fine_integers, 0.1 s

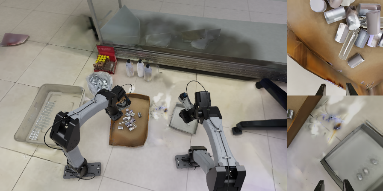R 222 -267 164, 41 31 -86, 41 -91 -13, 26. L 271 115 92, 1 0 -100, -82 -58 0, 27. Camera -143 -40 989, 52 -2 -85, -8 -100 -2
22194,-26683,16423,-27738,-5433,-7006,2622,27067,11453,9168,-27893,14420,-97,2701

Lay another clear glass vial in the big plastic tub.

22206,-26669,16432,-27728,-5437,-7018,2672,26618,10252,7598,-26961,16039,138,2580
